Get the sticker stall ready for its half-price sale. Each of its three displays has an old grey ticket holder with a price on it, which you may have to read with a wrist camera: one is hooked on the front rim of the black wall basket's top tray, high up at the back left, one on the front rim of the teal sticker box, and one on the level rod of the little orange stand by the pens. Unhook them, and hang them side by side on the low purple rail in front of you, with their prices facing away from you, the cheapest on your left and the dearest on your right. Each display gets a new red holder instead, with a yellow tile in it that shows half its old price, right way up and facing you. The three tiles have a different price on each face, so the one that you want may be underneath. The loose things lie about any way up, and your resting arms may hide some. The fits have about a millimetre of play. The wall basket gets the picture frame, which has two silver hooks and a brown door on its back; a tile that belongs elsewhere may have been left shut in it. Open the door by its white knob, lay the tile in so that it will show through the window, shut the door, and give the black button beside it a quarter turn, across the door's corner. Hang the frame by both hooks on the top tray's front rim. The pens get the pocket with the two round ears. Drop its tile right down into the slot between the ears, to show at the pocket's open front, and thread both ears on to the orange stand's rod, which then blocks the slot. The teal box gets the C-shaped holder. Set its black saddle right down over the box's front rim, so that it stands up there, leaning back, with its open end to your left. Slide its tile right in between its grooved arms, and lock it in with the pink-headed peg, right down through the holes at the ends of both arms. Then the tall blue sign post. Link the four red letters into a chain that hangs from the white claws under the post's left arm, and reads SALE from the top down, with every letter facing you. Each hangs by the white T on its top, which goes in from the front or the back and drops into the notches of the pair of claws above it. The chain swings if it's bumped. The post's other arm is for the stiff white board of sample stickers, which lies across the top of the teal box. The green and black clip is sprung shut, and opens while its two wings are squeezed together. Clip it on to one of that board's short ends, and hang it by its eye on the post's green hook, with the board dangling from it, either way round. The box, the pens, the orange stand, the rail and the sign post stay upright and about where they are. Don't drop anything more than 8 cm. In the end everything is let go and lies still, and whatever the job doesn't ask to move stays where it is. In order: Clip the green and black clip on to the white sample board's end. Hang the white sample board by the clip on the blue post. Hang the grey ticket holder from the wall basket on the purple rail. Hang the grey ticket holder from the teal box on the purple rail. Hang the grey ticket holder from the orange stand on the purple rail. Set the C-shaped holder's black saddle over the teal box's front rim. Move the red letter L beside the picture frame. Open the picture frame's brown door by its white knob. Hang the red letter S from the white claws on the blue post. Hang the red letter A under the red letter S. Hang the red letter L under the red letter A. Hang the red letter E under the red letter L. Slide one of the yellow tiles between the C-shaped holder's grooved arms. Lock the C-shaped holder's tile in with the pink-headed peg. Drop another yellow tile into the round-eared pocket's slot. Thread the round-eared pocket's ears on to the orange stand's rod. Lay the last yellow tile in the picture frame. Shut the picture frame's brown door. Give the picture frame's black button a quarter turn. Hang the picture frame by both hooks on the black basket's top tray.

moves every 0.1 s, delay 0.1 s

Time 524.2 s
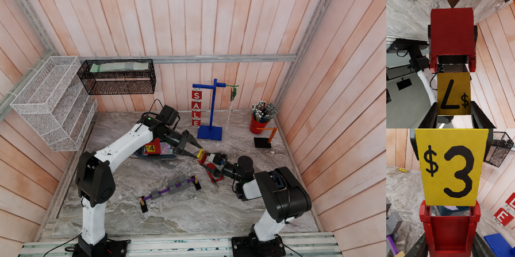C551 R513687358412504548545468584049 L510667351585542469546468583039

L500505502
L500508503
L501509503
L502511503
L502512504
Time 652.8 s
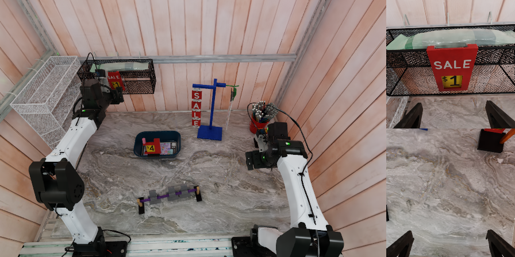C551 R569675345497592539600500507090 L412639423496527596600501504077

L500496499
hold
hold
L500502501
L500502501
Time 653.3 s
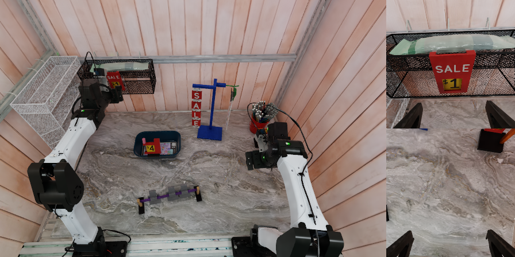C551 R569675345497592539600500507090 L412637423496525597600501504077

L500502501
hold
hold
L500502501
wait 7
R494502498500492500460 L498500492500500500513
R487503496500483499460 L496498484499500500513
R481506494499479499466 L493494470499500500507
R477509493499478500486 L492484459
R476511491498479500493 L491478452
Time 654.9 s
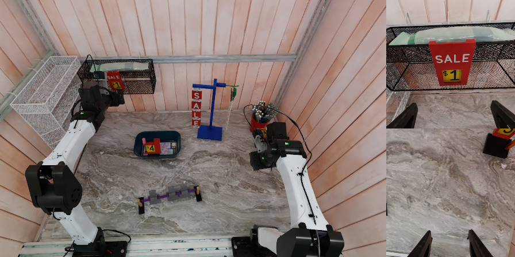C551 R566675345494592538598498519041 L412639419496527596600501504090

R481511491498484500500 L492480462
R481510492499484500500 L492487464
R481510491499483500500 L492495463
R479511491499481500500 L491500458
R482509493500485501500 L493497465
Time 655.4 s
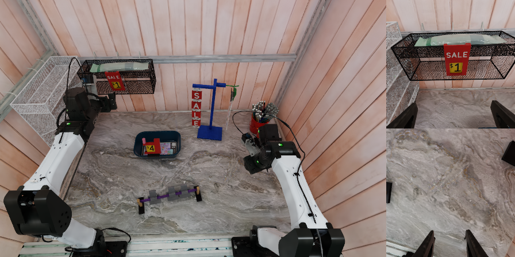C551 R559678343488593534591498540038 L409631401495525597600500505090

R482509493500485501500 L494492464
R481509493500484501500 L494494462
R479510493500482501500 L492499457
R482509494500485501500 L494499465
R479511493500483501500 L498502479
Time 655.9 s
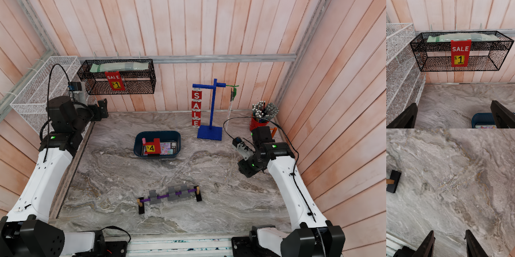C551 R554680342483594530584497555038 L406626388495523597600500505090

R474513492500479500500 L500507492497502501500
R469516491499475500500 L500514499496501500500
R468517490499473500500 L499514499496501500500
R469518491498473500500 L499511500497501500500
R469519490498473500500 L499509499
